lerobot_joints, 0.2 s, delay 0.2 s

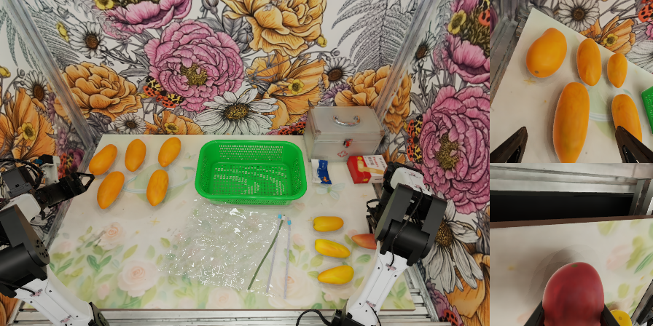R joints -28 121 89 -78 7 62, 268 -474 38, -34 4 -94, -94 -2 34, 43. L joints 35 106 68 -9 43 1, 438 470 122, 80 -27 -53, 2 -87 49, 89. Camera -136 -47 878, 65 -2 -76, -1 -100 1
{"right_j1.pos": -27.9, "right_j2.pos": 120.7, "right_j3.pos": 88.9, "right_j4.pos": -77.8, "right_j5.pos": 7.4, "right_j6.pos": 61.7, "right_grip.pos": 45, "left_j1.pos": 35.2, "left_j2.pos": 105.9, "left_j3.pos": 67.6, "left_j4.pos": -9.1, "left_j5.pos": 42.7, "left_j6.pos": 0.9, "left_grip.pos": 92}

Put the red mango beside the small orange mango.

{"right_j1.pos": -28.1, "right_j2.pos": 121.2, "right_j3.pos": 88.4, "right_j4.pos": -77.7, "right_j5.pos": 8.6, "right_j6.pos": 62.6, "right_grip.pos": 0, "left_j1.pos": 35.2, "left_j2.pos": 105.9, "left_j3.pos": 67.6, "left_j4.pos": -9.1, "left_j5.pos": 42.7, "left_j6.pos": 0.9, "left_grip.pos": 92}
